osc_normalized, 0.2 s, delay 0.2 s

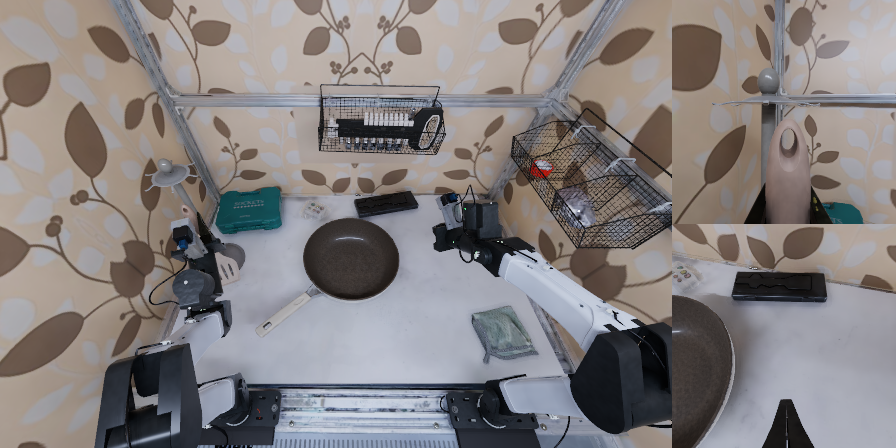R 415 -220 200, 74 20 -64, 27 -96 0, 0. L 348 410 328, 86 33 38, 36 -93 -1, 24. Camera -54 64 800, 63 1 -77, 1 -100 -1

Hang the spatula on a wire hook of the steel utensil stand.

[0.000, 0.000, 0.000, 0.000, 0.000, 0.000, 1.00, 0.000, -0.005, 0.002, 0.000, 0.000, 0.000, 1.00]
